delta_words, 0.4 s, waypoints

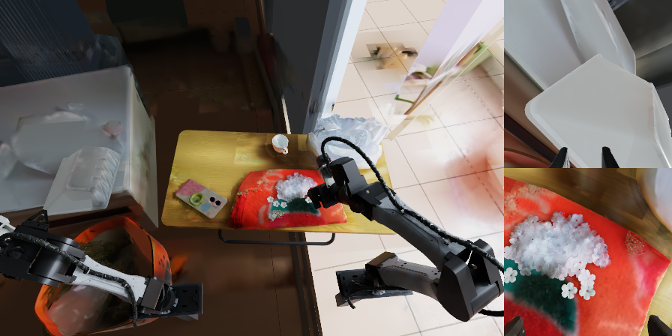R 205 856 430, -25 82 52, 90 0 43, 92. L -682 892 361, -17 34 92, 50 -78 38, 26. Camera 968, -2 86 51, 100 2 0

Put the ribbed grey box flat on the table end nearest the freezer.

R left 158 up 22 near 25 tipnear 2 ccw 18 tipright 2 open 1 L right 14 down 31 near 18 tipaway 12 ccw 4 tipright 21
